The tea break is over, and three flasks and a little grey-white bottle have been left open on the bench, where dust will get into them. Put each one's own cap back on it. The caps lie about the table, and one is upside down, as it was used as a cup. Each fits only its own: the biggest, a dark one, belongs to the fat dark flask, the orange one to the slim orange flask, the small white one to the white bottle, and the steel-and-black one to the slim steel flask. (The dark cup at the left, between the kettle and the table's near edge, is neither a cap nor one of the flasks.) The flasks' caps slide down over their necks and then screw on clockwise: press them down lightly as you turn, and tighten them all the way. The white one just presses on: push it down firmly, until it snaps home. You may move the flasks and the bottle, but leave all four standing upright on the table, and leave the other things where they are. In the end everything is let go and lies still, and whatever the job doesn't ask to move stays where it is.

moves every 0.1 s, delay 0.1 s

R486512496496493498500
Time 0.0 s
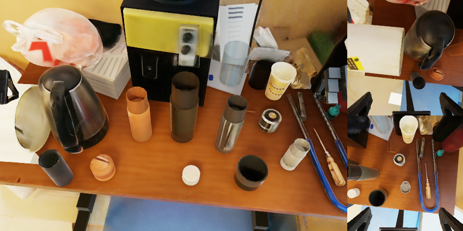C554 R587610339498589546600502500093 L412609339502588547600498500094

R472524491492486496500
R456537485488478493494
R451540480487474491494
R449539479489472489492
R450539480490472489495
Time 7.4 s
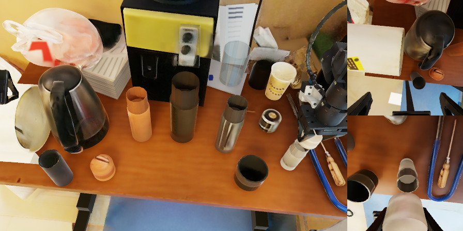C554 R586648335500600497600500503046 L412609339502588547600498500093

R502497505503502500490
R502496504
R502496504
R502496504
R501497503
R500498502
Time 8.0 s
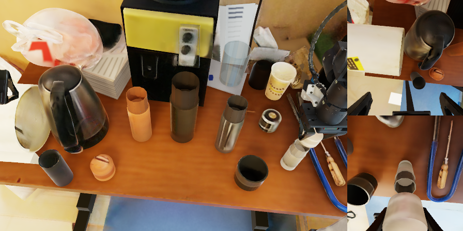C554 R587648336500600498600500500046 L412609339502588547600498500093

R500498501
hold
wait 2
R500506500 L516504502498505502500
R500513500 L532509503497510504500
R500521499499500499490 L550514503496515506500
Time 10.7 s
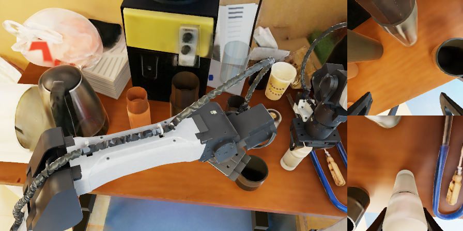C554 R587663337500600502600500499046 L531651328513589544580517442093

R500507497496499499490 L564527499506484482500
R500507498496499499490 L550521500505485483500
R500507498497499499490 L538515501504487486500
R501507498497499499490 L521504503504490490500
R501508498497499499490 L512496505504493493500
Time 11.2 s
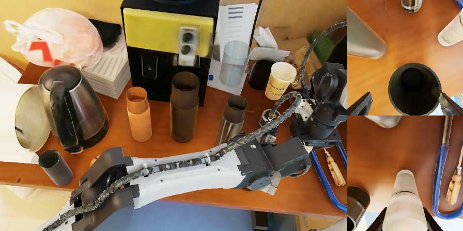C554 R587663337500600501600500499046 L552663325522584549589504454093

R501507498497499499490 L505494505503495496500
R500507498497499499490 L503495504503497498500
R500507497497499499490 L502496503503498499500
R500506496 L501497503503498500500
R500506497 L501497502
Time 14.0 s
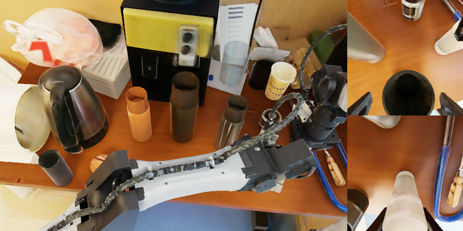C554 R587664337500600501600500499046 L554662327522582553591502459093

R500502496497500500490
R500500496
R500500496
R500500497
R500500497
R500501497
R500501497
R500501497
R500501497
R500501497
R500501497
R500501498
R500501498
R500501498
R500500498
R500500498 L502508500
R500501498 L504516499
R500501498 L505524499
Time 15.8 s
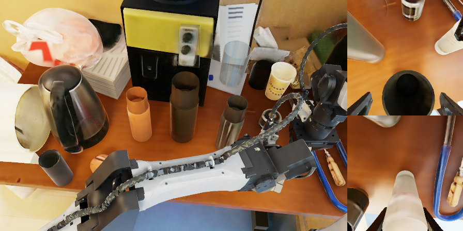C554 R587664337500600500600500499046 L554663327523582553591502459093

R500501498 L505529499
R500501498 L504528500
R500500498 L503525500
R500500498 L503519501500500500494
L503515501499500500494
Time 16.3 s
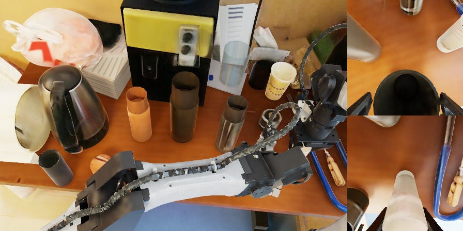C554 R587664337500600500600500499046 L555668326523581553591501458092

L502514501
L501513500
L500513500
L500514501
L499513500499499502494
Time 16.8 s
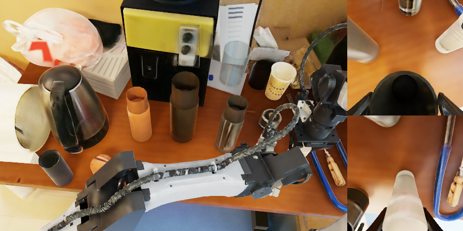C554 R587664337500600500600500499046 L556669326525581553591500458088

L499512501500499502494
L499507501
hold
L500497501
L500497501
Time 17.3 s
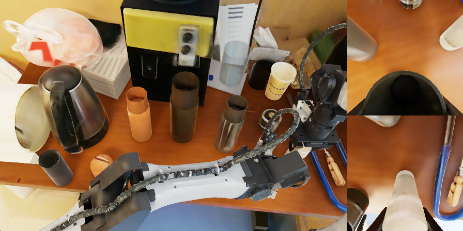C554 R587664337500600500600500499046 L555672326523582553591502458083

L500497501500500499460
L500497501500500499460
L500497501500500500460
L500498501500500500460
L500497501500500500460
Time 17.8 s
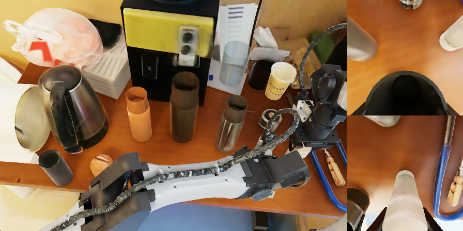C554 R587664337500600500600500499046 L556672326523582553591501459075

L499489501501499498490
L499480501501499496490
L495473501502497492490
L492465502503495487490
L489458502503493482490
L492452505504492476490
R500501500500500500528 L494450507505491471490
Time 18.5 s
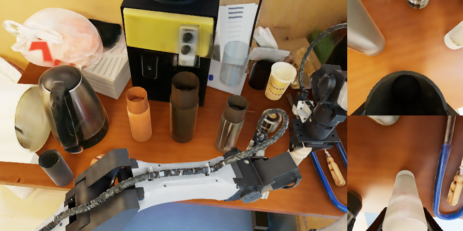C554 R587664337500600499600500499046 L550670325525581553592496462075

R500501500500500500528 L494450509505491468490
R499486500501500501525 L493450512504491465490
R497469508507500503500 L493449515503491462490
R489452509517499509500 L493446516502493458490
R482441509525499515500 L495443515500495455490
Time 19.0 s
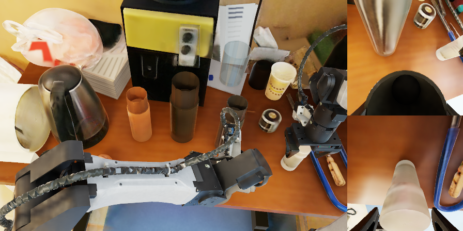C554 R587663333500600491600500499073 L542661326541570559591470471075

R467439504533495524507 L494440515499499451490
R456443502538490530507 L493437515499501447490
R442453504539482533508 L488434516498504444490
R434458508540475534505 L485430515498507442490
R431457516544469533506 L479423514499511441490
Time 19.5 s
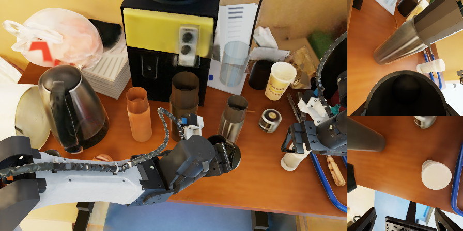C554 R574646327473594520596525510082 L531652332566547559568429481075

R430454520548465532500 L473417512501513440490
R432447520552462530506 L467412508504515442490
R436441520556461529505 L463410502507517445490
R442436520561461526505 L469416494509517455490
R446435518564461524500 L475424488511516464490
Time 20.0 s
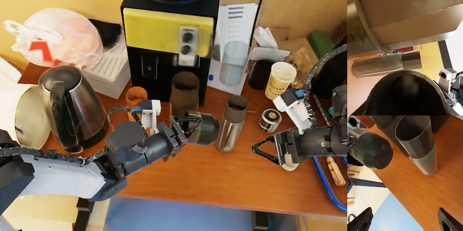C554 R552639328433566535571542556091 L515639342584506554517402486075

R450437517565462521500 L487440484511514475490
R453439515565464519500 L494455483510510483490
R456446511561467516500 L497466486509507489490
R459453508557469514500 L497474488507505493490
R467458504549475512500 L497479490506504494490
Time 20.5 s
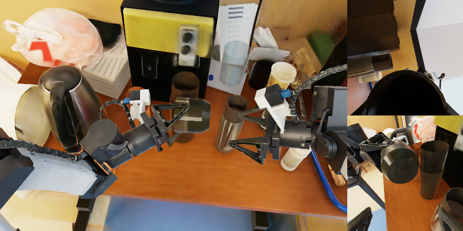C554 R534631333409530530535513593092 L511627341587485546493402481075

R475461500543480510500 L497481492506503495490
R485464497534486508500 L497482494506502496490
R492467496527490506500 L498487496504501497490
R495471496521493505500 L498493498
R496476496517494504500
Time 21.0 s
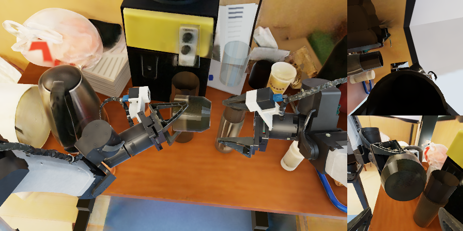C554 R527626335404516521519488597092 L510621338588478542487404477075

R497478495515495504500 L500503502
R497479495513495504500 L500503502
R498482495512495503500 L500503502
R498484497510497502500 L500502501
R499487498508498502500 L500503501
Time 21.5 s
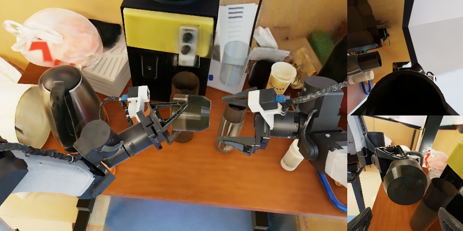C554 R527623334402512518516481597092 L510621338588477542487404476075

R500490500506500501500 L501502501
R500495501503500500500 L501502501
R500499502 L501502501
R500500502 L501502501
R500500502
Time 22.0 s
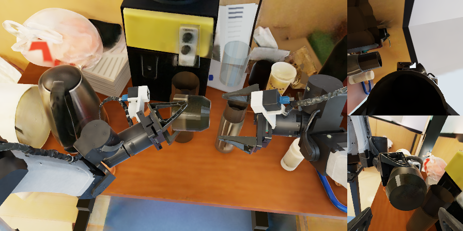C554 R526620333402510517514474596092 L510621338588478542487404476075

R500500502
R500500502
hold
R500501502
R500502502
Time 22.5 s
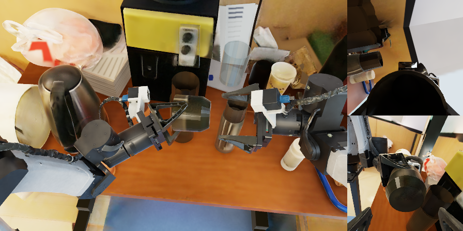C554 R526620333402510517514475596092 L510622338588478542487404477075

R500502501
R500501501
R500501501
hold
R496502502
R491503503
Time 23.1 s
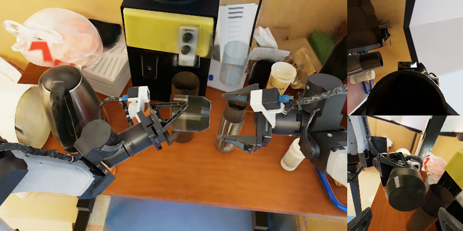C554 R526620334402511518515475596092 L510622338588478542488404477075

R485503505
R482503507
R478502509
R476502509501503501500
R476500509502503501500
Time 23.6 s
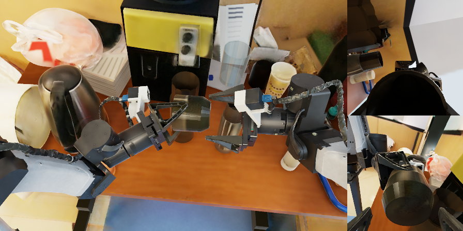C554 R519623335402512515512476596092 L510622338588478542488404477075

R478498509502504501500
R484497509502504501500
R489495509502503502500
R495493508502503502500
R498493505502502502500
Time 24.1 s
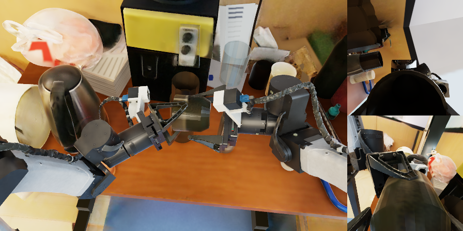C554 R511625336402513516513476596092 L510622338588478542488404477075

R500493503502502502500
R500493502502501502500
R500493502
R500494501
R500495501
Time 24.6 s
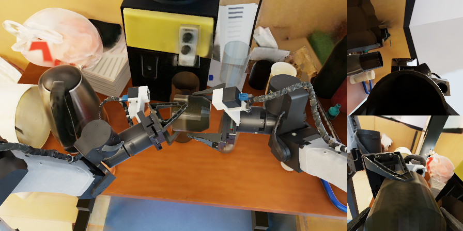C554 R511624337402512518515476596092 L510622338588478542487404477075

R500496501
R500498500
hold
hold
hold
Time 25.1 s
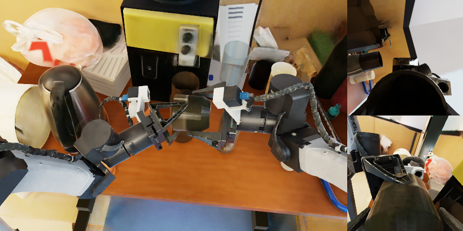C554 R511623338402511518515475596092 L510621338588478542487404477075

hold
R500500500500500500491
R500500500500500500491
R500500500500500500495
hold
hold
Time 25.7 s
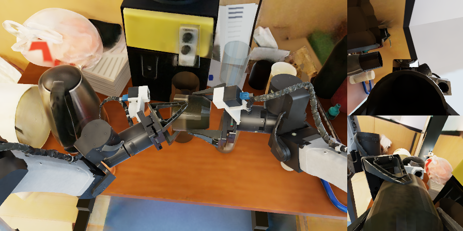C554 R511623338402511518515475596084 L510621338588478542487404476075

hold
R500500500500500500460
R500500500500500500460
R501500500500500500460
R501500500500500500460
R501500500500500500460
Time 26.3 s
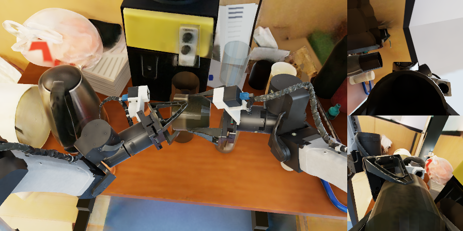C554 R510623337402511518515475596075 L510621339588478543487404476075

hold
hold
L500501500500500500519
L500501500500500500519
L500501500500500500517
hold
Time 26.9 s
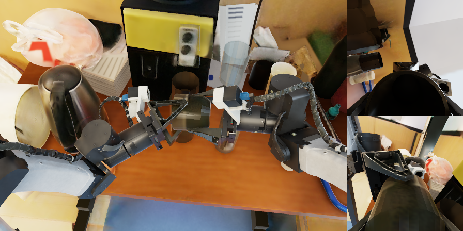C554 R510623337402511518515475596075 L510621339588478543487404476092

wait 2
R504499499500501499490 L486505494501499501500
R507499499 L473510489501498502500
R513495499503503495490 L458524487505491509500
R517493500504505492490 L450528487511484514500
R521486500509507487490 L455541495516475525500
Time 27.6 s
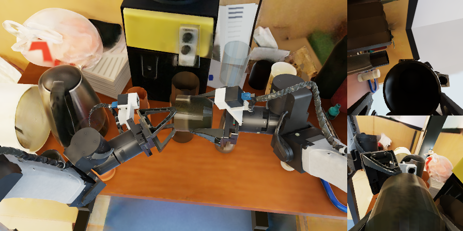C554 R513623337403513520516475596075 L503627336587482546493404475092

R521486500510508482490 L461547504521468532500
R521491500510508475490 L476548514525465540500
R521497499510507470490 L488551518526464546500
R521501499511505465490 L500554520525463551500
R521504498512502462490 L505551522525462553500
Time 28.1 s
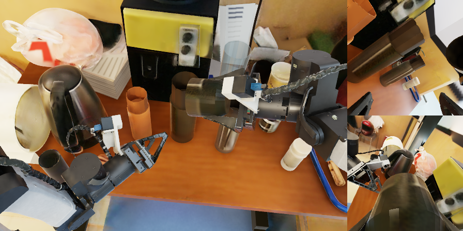C554 R519610339410528533517453587075 L495646336571501571543420458092

R522505497512498459490 L508540522525462550500
R521508496511494457490 L506535521524462548500
R522511494510490456490 L504529523521462543500
R524511491510487455490 L503524524518463538500
R526509488509485455490 L502514527514466530500
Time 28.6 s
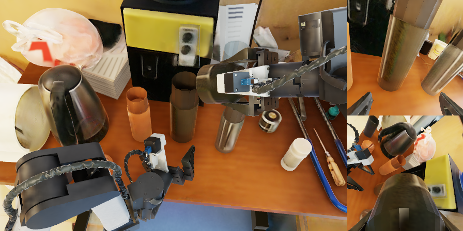C554 R526602341429556542490432573075 L507663342535508593590472468092

R527507486508483455490 L503509527511469525500
R526506485506482458490 L500504521507475518500
R526507485504482459490 L498504515504481514500
R523510485501484466490 L493505507501488511500
R519512486499487472490 L492506502499493508500
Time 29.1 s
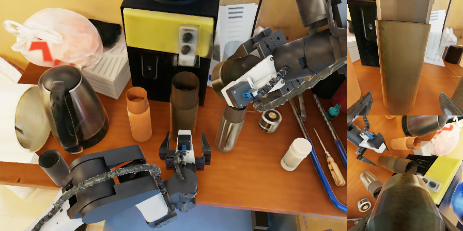C554 R533596339453577543447436556075 L512665352504498600600494496092

R514514488497491481490 L493507500498496506500
R509514491496494487490 L495507499498498505500
R505512494495496492490 L496507500498498505500
R502510496496497495490 L497507499498499504500
R500508497496498496490 L497507499499499504500
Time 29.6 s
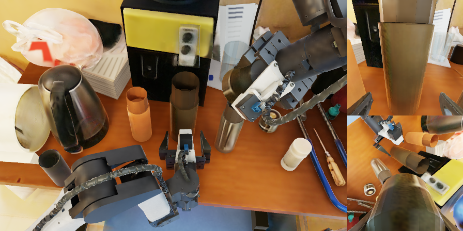C554 R537597337464584541432447551075 L511665352500498600600497500092

R500508497496498497490 L498506499499500503500
R499507497497498498490 L498505500
R499505498 L499505500
R499502498 L499504499
R499502498 L499504499
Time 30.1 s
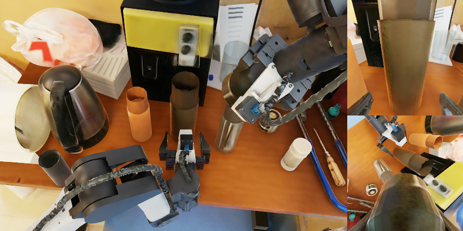C554 R538599336466586538430450551075 L510666352499499600600500501092

R500502499 L499502500
hold
hold
hold
hold
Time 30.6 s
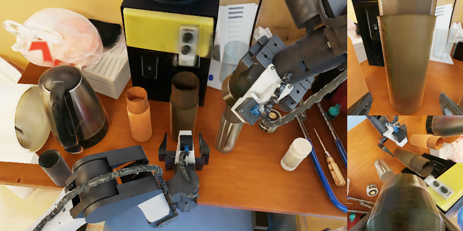C554 R538600336466586537430451551075 L510666352499499600600501501092

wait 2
L501502507
L502505515
L503505526502500500500
L504502535503500499500
L504497536504501499500
L505492532504502498500
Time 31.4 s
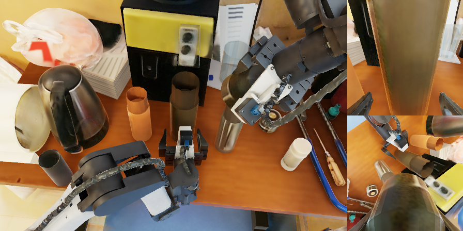C554 R537600336466586537430451551075 L509670359497499600600503503092

L506490523503503498500
L507490516503503497500
L507492509502503498500
L507494506502502499500
L505495505
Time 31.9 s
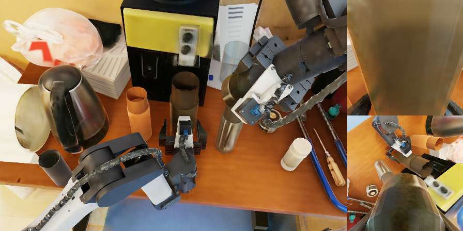C554 R537599336466586537430450551075 L510669366498497600600502502092

L504495505
L504494504
L504493504501501498491
L503494504501501498491
L501496503501500498495
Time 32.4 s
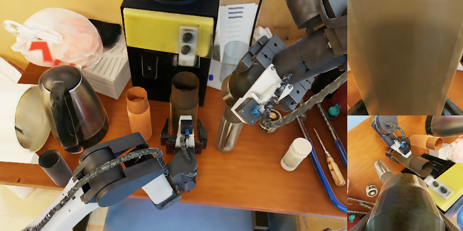C554 R537599336466586537430450551075 L511669366499497600600502501087

L501497502
L501498500
hold
L500500499500500500460
L500500499500500500460
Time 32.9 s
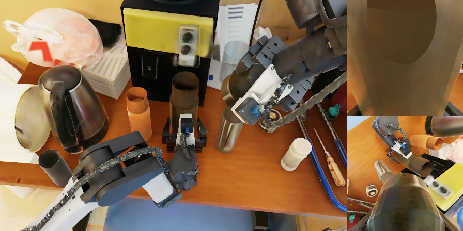C554 R537599336466586537430450551075 L511668367499496600600501501081

L500500499500500500460
L500500499500500500460
L500500499500500500460
L503491498500504502490
L506481496500507503490
L511470491502516508490
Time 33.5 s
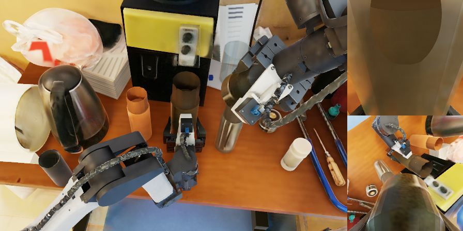C554 R537599336466586537430450551075 L511668367500496600600501500077

L515458488503523511490
L516450487506529513490
L515443489509533512490
L512441490514535511490
L509442489517536510490
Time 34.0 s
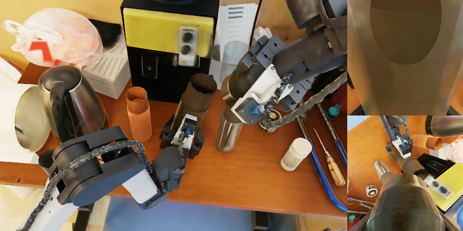C554 R537599336466586537430450551075 L513664363529503596593522471077

L509449484519535511490
L510452479522535511490
L512452478522529507490
L512451480521524502490
L510448486519516496490
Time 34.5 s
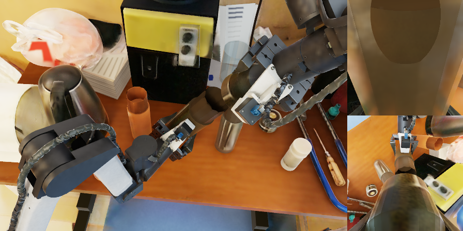C554 R537599336466586537430450551075 L512664358562509578567545441077

L507446492516510492490
L503444497515505489490
L501444499514502488490
L499446500513501488490
L499446501513500487490
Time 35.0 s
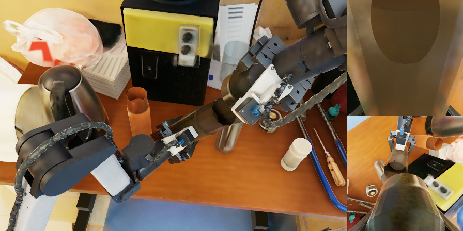C554 R537599336466586537430450551075 L515664355570510570557551436077

L499449502512500488490
L499458501510500489490
L499472501507500492490
L500485500504500495490
L500494500502500498490
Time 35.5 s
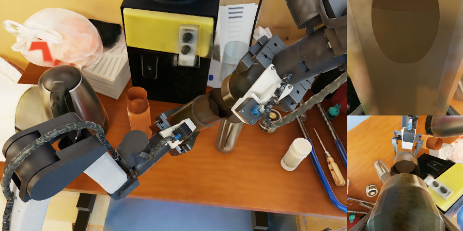C554 R537599336466586537430450551075 L515652356571496570562551440077

hold
hold
hold
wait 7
R494505500
R488511499500501499490
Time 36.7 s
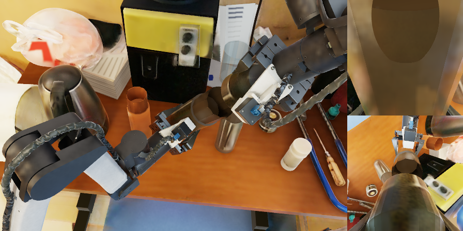C554 R537600336466586537430450551075 L515651356571494570563551441077

R483515500
R481515501502502499490
R486512505504504500490
R490510508504504501490
R493509510504504501490
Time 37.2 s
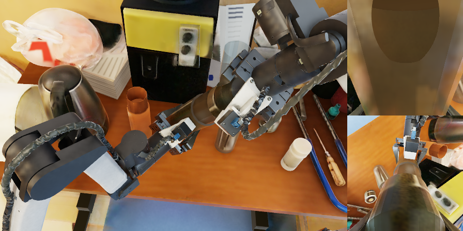C554 R531607335466587536428452550075 L515651356571495570563551441077

R493513510502503500490
R492516509
R491515509
R493513508
R495510507
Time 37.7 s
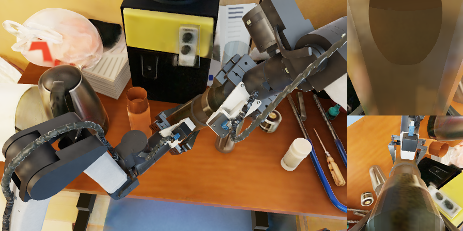C554 R529612338466586538429450550075 L515651356571495570562551441077

R497505505
R498503503
R499502503
R499502503
R499502503
R499502503
R500502503
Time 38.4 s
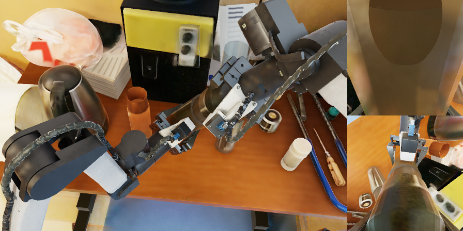C554 R528613339466586538429450550075 L515651356571494570563551441077

R500502503
R500502502 L501502500
R500502502 L501502500
R500501502 L500502500
L500503500
